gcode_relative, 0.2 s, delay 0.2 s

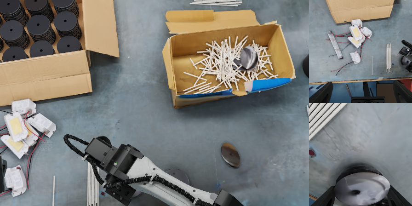R 267 68 29, 0 -1 -100, 82 -58 0, 77. L 268 355 311, 44 -1 -90, 1 -100 2, 94. Camera 119 14 1071, 33 -1 -94, -4 -100 0

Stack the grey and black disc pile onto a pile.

T1 G91 G1 X0.0 Y0.0 Z0.0 A0.0 B0.0 C0.0 S94.0
